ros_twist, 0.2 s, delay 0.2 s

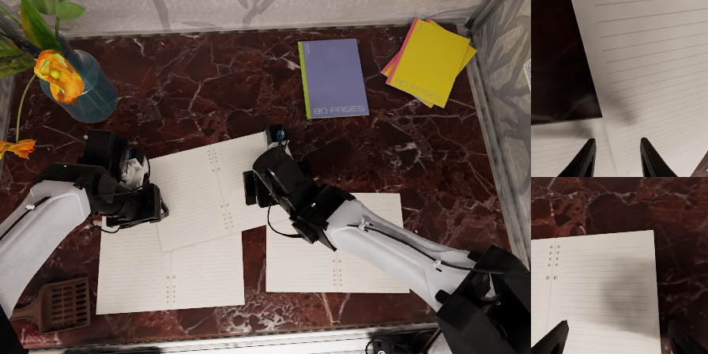R 362 -24 51, 55 26 -80, 19 -96 -18, 92. L 297 216 30, -2 -26 -97, 10 -96 25, 41. Camera 154 8 758, 27 -3 -96, -6 -100 2

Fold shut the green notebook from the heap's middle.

right_twist: {linear: {x: -0.001, y: -0.010, z: -0.035}, angular: {x: -0.01, y: -0.01, z: 0.02}}
right_gripper: {position: 0.092}
left_twist: {linear: {x: 0.007, y: -0.001, z: -0.012}, angular: {x: 0.00, y: 0.00, z: 0.00}}
left_gripper: {position: 0.041}
